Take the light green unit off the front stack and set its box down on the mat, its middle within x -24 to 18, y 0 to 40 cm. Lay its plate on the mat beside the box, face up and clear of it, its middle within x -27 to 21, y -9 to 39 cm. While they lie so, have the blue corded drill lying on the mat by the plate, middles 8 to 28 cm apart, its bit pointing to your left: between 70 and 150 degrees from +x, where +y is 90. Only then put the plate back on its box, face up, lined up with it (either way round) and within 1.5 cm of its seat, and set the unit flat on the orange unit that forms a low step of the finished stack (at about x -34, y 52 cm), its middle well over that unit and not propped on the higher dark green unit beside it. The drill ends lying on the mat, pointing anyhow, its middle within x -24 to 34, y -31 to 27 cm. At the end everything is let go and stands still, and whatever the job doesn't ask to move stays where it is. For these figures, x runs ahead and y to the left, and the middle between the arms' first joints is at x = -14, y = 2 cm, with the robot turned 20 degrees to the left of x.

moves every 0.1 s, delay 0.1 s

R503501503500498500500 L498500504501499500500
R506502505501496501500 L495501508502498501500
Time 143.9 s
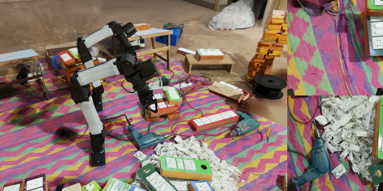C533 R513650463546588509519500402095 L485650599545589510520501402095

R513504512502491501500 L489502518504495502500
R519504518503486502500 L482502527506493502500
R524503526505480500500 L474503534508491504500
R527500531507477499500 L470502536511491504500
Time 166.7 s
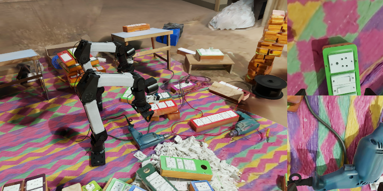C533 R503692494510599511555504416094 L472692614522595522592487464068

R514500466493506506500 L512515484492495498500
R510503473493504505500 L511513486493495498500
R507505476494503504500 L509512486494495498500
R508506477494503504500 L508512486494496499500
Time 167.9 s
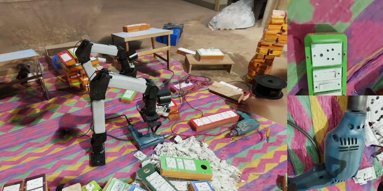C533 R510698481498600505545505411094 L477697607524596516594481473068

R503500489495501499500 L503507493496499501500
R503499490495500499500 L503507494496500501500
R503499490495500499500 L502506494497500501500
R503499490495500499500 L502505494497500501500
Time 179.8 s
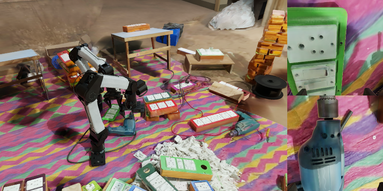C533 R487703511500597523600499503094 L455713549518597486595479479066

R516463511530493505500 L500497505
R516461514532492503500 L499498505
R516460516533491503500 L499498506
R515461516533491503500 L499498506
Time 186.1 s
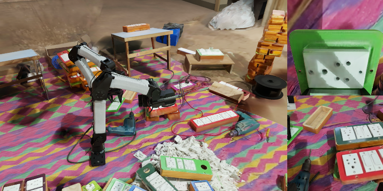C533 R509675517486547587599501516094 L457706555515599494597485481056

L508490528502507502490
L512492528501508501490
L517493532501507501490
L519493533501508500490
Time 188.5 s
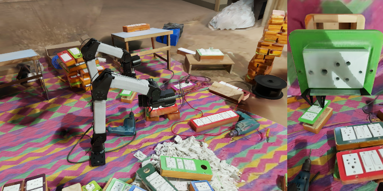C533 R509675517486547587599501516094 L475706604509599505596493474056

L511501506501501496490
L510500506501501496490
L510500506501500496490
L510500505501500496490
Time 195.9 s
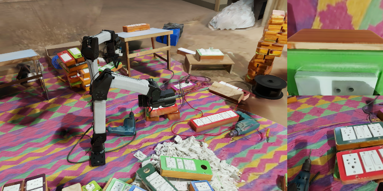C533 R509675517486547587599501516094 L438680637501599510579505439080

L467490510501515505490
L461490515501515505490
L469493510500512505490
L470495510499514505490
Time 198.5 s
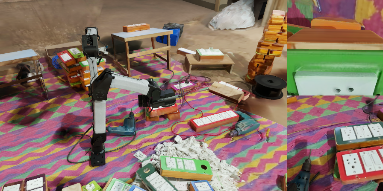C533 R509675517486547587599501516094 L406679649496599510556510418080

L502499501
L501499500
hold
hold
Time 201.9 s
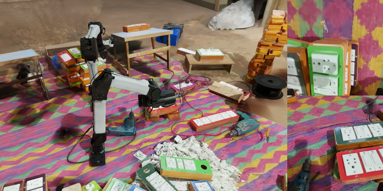C533 R509675517486547587599501516094 L422661645502594535553529420094

L513501487500495496500
L506506490498495498500
L501508492497495499500
L500508492497496499500
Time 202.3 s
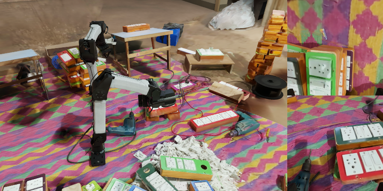C533 R509675517486547587599501516094 L426659644503593537555529422094

L500507492498497499500
L500507492498498500500
L500507492498498500500
L500506492498498500500
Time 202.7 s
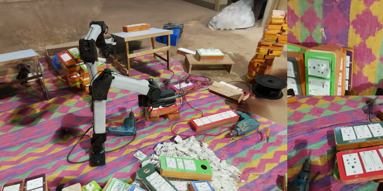C533 R509675517486547587599501516094 L426659644503593537556529422094

L500506492498498500500
L500506492498498500500
L500506492498498500500
L500506492498498500500
L501505494
L500503496
L500502498
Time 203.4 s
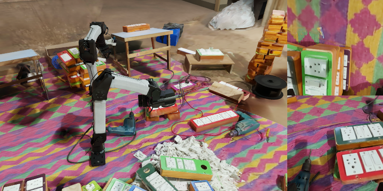C533 R509675517486547587599501516094 L426660642504593536557527422094

L499501498
L499501498
L499501499
L500501498
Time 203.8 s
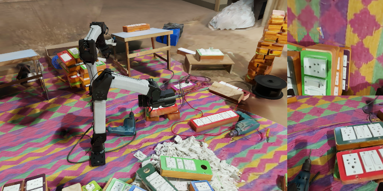C533 R509675517486547587599501516094 L426660642504593536557527422094

L500501499
L499501499
L499501499
L499501498
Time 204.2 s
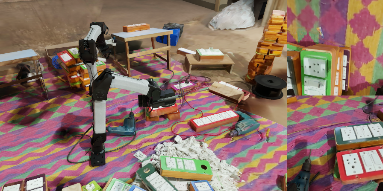C533 R509675517486547587599501516094 L426660642504593536557527422094

L499501498
L499501498
L499501499
L499501499
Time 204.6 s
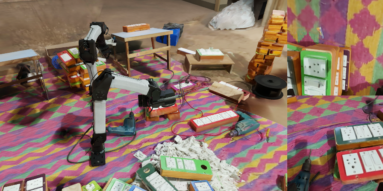C533 R509675517486547587599501516094 L426660642504593536557527422094

L499501499
L500501499
L499501499
L499501499
L500501499
L500501499
L500501499
done
